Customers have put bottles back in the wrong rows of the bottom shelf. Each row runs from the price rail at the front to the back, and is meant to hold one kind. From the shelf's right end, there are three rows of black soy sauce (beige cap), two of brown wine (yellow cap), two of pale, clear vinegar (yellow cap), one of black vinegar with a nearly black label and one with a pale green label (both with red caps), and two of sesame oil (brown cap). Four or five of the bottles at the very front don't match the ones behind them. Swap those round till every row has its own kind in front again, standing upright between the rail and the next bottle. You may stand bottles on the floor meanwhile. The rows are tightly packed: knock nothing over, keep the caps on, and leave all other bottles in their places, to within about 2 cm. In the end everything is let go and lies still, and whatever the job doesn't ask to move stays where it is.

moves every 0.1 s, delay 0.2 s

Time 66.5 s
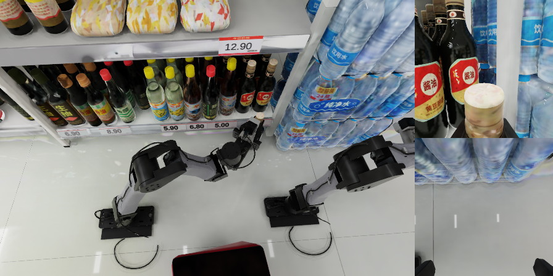C562 R648678329496589546600502505092 L547675363555483582583502444028

L504517491498504501490
L503512493498503500490
L502508495
L501508498
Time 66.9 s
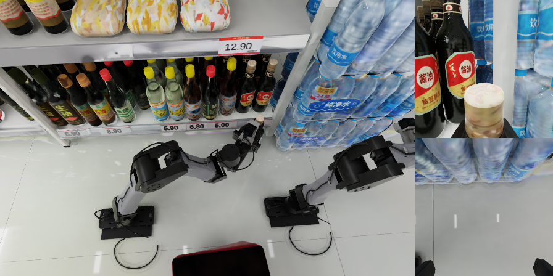C562 R648678329496589546600502505092 L547677362557484580582501442028

L501509500
L500508501
L500508501
L500508501499500503490
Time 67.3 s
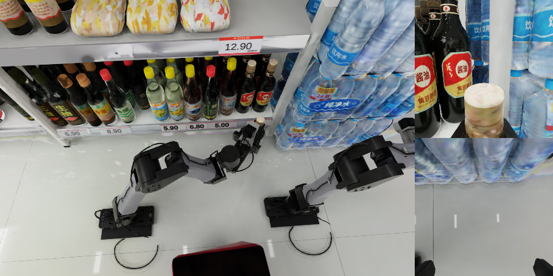C562 R648678329496589546600502505092 L548677361558483580581500441028

L500508501499500503490
L500508501499500503490
L500508501499500503490
L500508501499500503490
L500508501499500503490
L501508501499500503490
L501507501499500503490
L501507501499500503523
L501507501499500503523
L501507501499500503520
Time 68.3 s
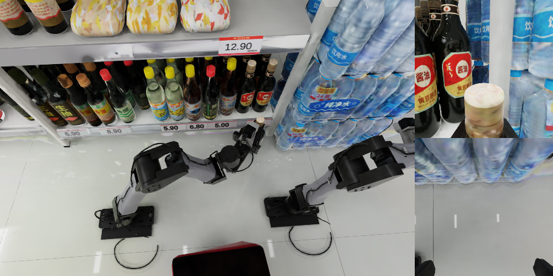C562 R648678329496589546600502505092 L548677360558483579581499441029

L500513503498499506500
L500515503498498507500
L500515503498498507500
L500515503498498507500
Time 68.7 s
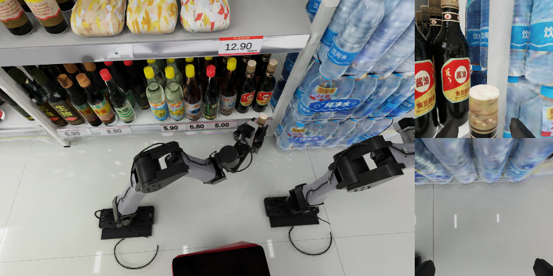C562 R648678329496589546600502505092 L548675360559480578580497439050

L500513503498498506500
L498502501499498505500
L496490498499498503500
L493472494
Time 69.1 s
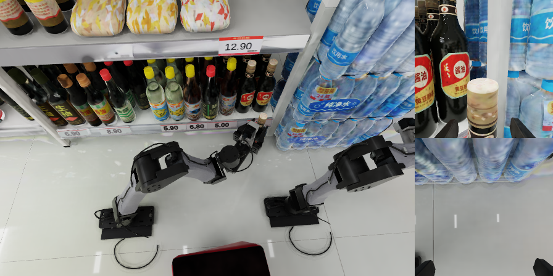C562 R648678329496589546600502505092 L548677360560483579580499439050

L490453491
L485437488502498497500
L482433488502497497500
L468443497502491498500
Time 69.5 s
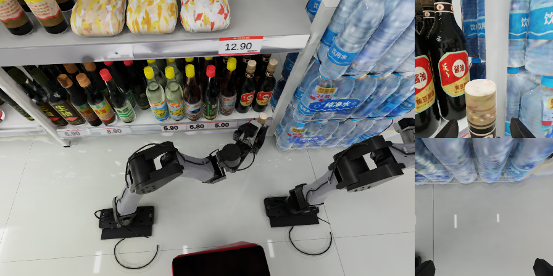C562 R648678329496589546600502505092 L548674359560487579580502439050

L456454506501485500500
L449466512501482501500
L448474515501480501500
L448478518501480501500
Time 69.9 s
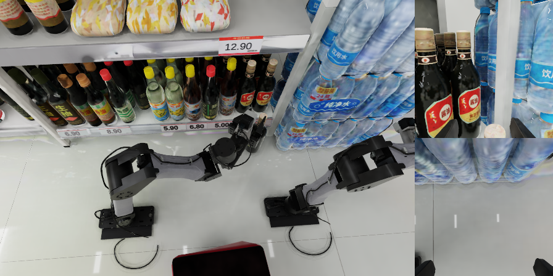C562 R648678329496589546600502505092 L540657357555483582583499444050

L447478520501479501500
L446476520501479501500
L445474518502480500500
L446474518502480499500
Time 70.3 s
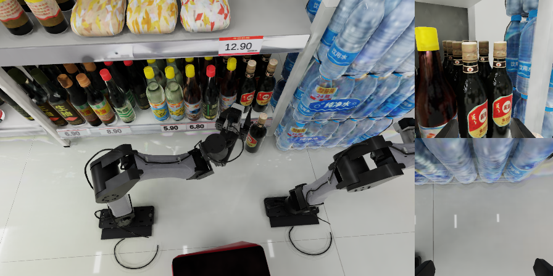C562 R648678329496589546600502505092 L527652362541484590591501459050

L446476519502481500500
L450478518501482500500
L460484524501486500500
L470488527501490500500
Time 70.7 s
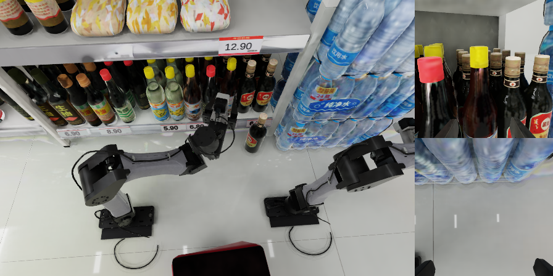C562 R648678329496589546600502505092 L514646368524482595597500475050

L480492523500493501500
L489492521501496500500
L497490518
L500491519
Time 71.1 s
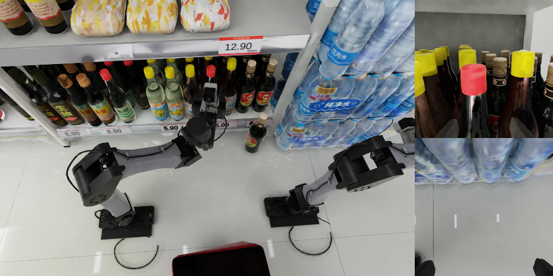C562 R648678329496589546600502505092 L504645376513483598599502487050

L502495517
L504497514
L505496512
L504494512
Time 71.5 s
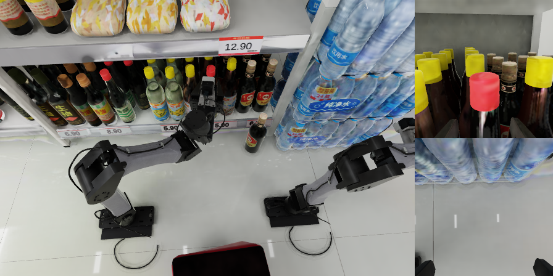C562 R648678329496589546600502505092 L502644381511482598599502489050

L504494512
L503494512
L504495512
L504495509
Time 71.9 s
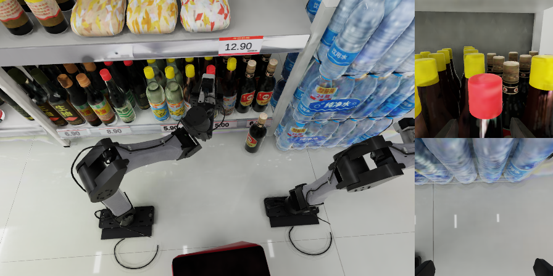C562 R648678329496589546600502505092 L502644383512482598599502489050

L504494506
L503494504
L503493504
L503493503
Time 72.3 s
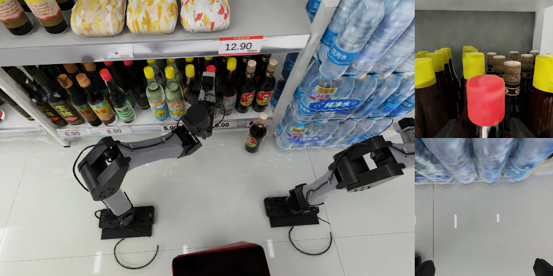C562 R648678329496589546600502505092 L503644385512483598599503488050

L502493504
L502494503
L501498502
hold
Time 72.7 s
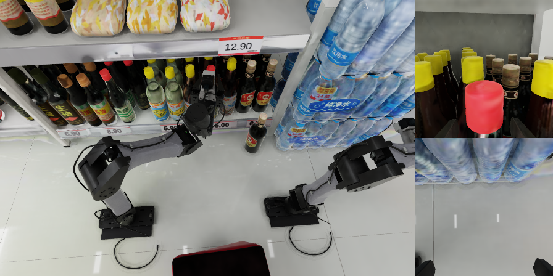C562 R648678329496589546600502505092 L503643386513482598599501487050

hold
hold
hold
hold
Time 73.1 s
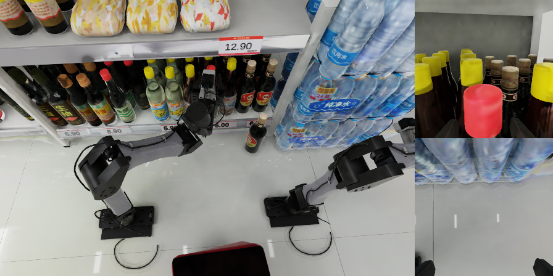C562 R648678329496589546600502505092 L503643386513481597599501487050

L500500500500500500460
L500500500500500500460
L500500500500500500469
L500500500500500500470
L500500500500500500470
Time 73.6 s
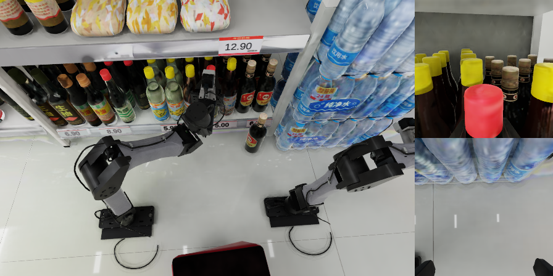C562 R648678329496589546600502505092 L503643386513481597599501487030

hold
L500493500
L501487500
L502476500
L502465499
L500466497
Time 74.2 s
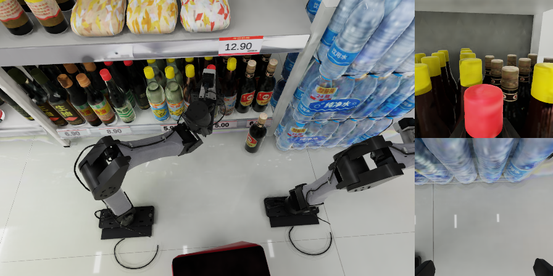C562 R648678329496589546600502505092 L504643387513483598599501487030

L498467495504500496490
L496467494506500494490
L495467493506500493490
L495467493507500493490
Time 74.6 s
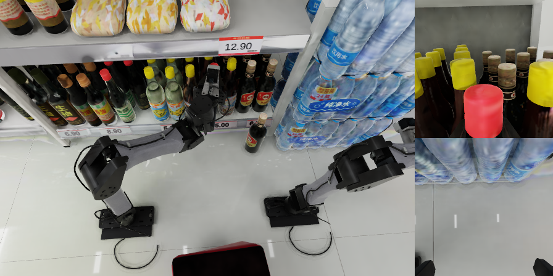C562 R648678329496589546600502505092 L505643388514488598599506487030

L495467493507500493490
L494467493507500493490
L494468494507500493490
L493468494507500493490
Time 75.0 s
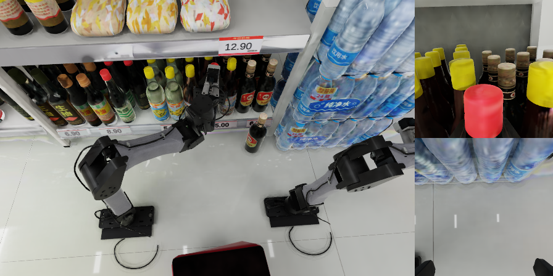C562 R648678329496589546600502505092 L505643388514489598599507487030

L493469494507500493490
L493471494506500493490
L493474495506500493490
L493476495505500493490
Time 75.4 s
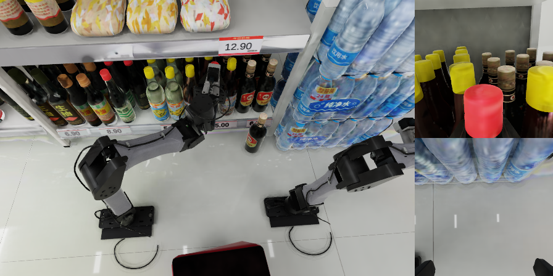C562 R648678329496589546600502505092 L506641388514488598599507487030

L494479495504500493490
L496485496503500494490
L498493499502500496490
hold
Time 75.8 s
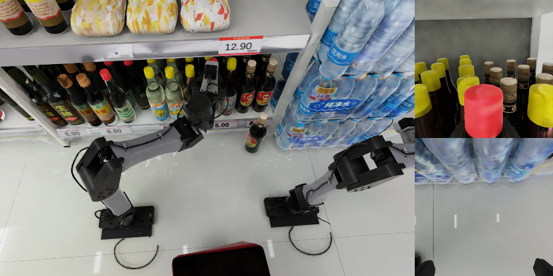C562 R648678329496589546600502505092 L504636387513484598599504487030

L502506501
L502508502
L502508502
L502507502
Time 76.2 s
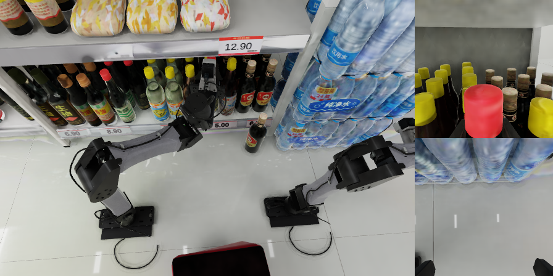C562 R648678329496589546600502505092 L503633386513481597599501487030

L502507502
L502507502
L502507501
L502507501
L503505492
L503503483498502501490
L504500469499503501490
L503497458499505502490
L498495462499504502490
L494491462500503501490
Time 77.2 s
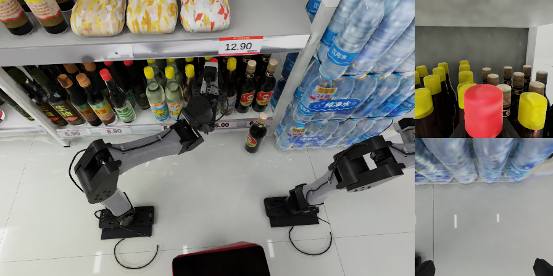C562 R648678329496589546600502505092 L506633382515482597599500485030

L491493462499502502490
L492501468499501505490
L482505473498501506490
L470508480498500507490
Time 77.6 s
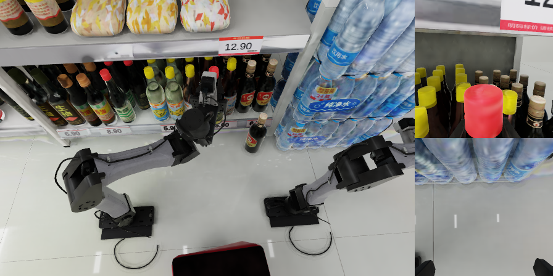C562 R648678329496589546600502505092 L505628369519480596598496480030

L464510484498499508490
L459510489498498507490
L459511494498498507490
L459516498497498509490
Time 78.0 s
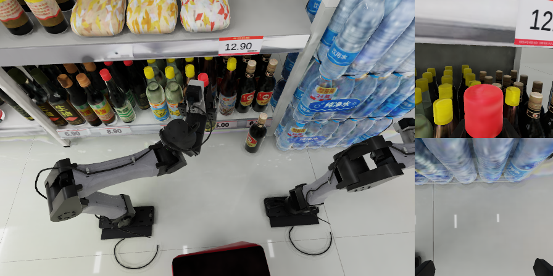C562 R648678329496589546600502505092 L497626361519479596598495479030

L474519501497499510490
L478521501497501510490
L479523501497503510490
L472525501496503511490
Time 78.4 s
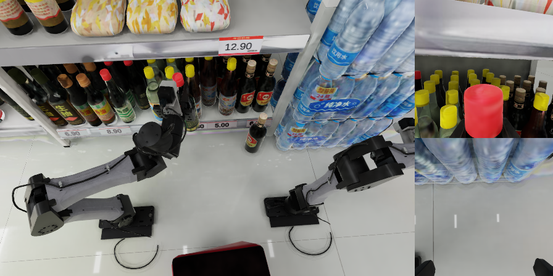C562 R648678329496589546600502505092 L481623359513477597599493485030

L480522501496503509490
L481519500496504508490
L482520500496506508490
L476524501495506508490
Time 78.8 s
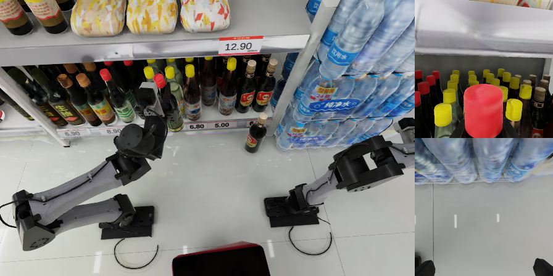C562 R648678329496589546600502505092 L468623359510477597599495489030

L484525502495505509490
L486524502495505508490
L486525504494506508490
L479526504494506507490
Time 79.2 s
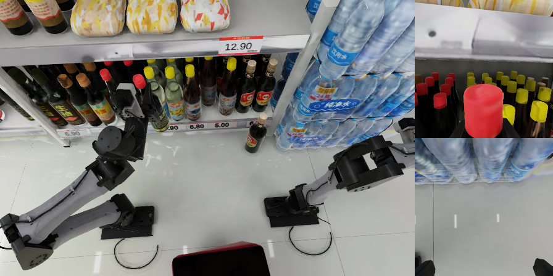C562 R648678329496589546600502505092 L456622357508476597599495491030

L486525504494505507490
L487524507494506505490
L487525514494508505490
L486525517494507504490
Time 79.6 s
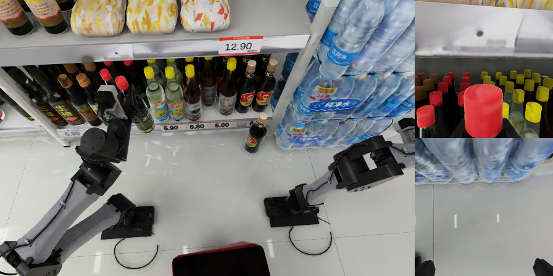C562 R648678329496589546600502505092 L444623357506477597600498494030

L492526525494507504490
L505525531495509502490
L513523539497511501490
L511519542499509500490
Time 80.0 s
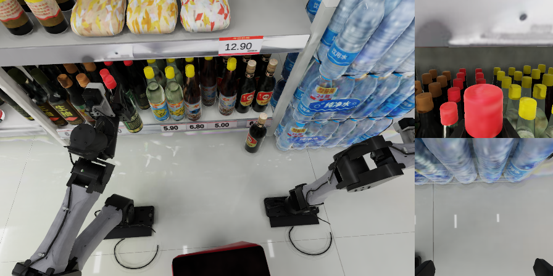C562 R648678329496589546600502505092 L435627361504480598600500496030

L508515541501506499490
L505507536504504499490
L504496523507503498490
L502496520508502498490
